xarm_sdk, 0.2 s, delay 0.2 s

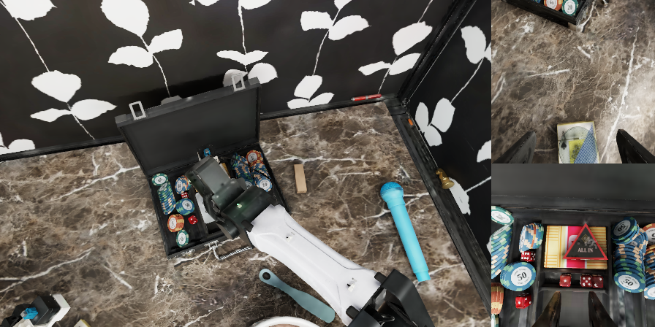R 517 -4 74, 56 12 -82, 19 -98 -2, 28. L 294 300 101, 34 -54 -77, -82 -57 4, 80. Camera 211 -9 766, 47 -9 -88, -19 -98 0
right.set_servo_cartesian([517.1, -3.9, 73.8, -178.8, -35.1, 10.3])
right.set_gripper_position(260)
left.set_servo_cartesian([293.7, 300.1, 100.8, 177.2, -39.6, -53.3])
left.set_gripper_position(741)

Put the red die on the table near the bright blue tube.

right.set_servo_cartesian([520.1, 8.5, 49.1, -180.4, -33.9, 11.0])
right.set_gripper_position(253)
left.set_servo_cartesian([297.4, 299.2, 117.5, 179.6, -41.5, -55.3])
left.set_gripper_position(739)
